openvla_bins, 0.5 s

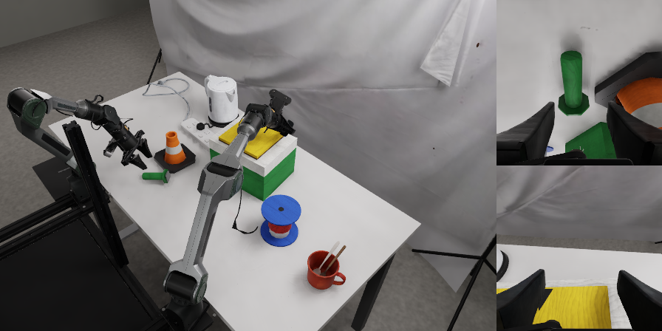R 109 -153 1380, 36 0 93, 78 56 -30, 75. L -371 -18 1427, 48 67 57, 15 -70 70, 55. Camera 1037, 0 -74 -68

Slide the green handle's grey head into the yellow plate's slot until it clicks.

128 128 128 128 128 128 194 128 128 128 128 128 128 137
